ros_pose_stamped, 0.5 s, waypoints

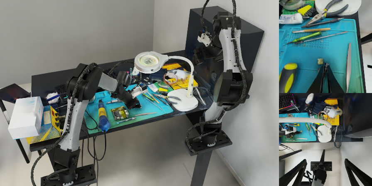R 195 -355 318, 47 1 -88, 1 -100 0, 93. L 330 -84 24, 11 -64 -76, -99 -14 -3, 11. Camera -601 208 854, 76 -24 -61, -31 -95 0
right_pose: {position: {x: 0.1954, y: -0.3550, z: 0.3183}, orientation: {x: -0.970, y: -0.005, z: -0.244, w: 0.003}}
right_gripper: {position: 0.0930}
left_pose: {position: {x: 0.3297, y: -0.0838, z: 0.0243}, orientation: {x: 0.706, y: -0.619, z: 0.267, w: 0.216}}
left_gripper: {position: 0.0107}

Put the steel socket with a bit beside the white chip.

right_pose: {position: {x: 0.1955, y: -0.3549, z: 0.3184}, orientation: {x: -0.970, y: -0.005, z: -0.244, w: 0.003}}
right_gripper: {position: 0.0932}
left_pose: {position: {x: 0.3286, y: -0.0910, z: 0.0239}, orientation: {x: 0.689, y: -0.630, z: 0.279, w: 0.224}}
left_gripper: {position: 0.0000}
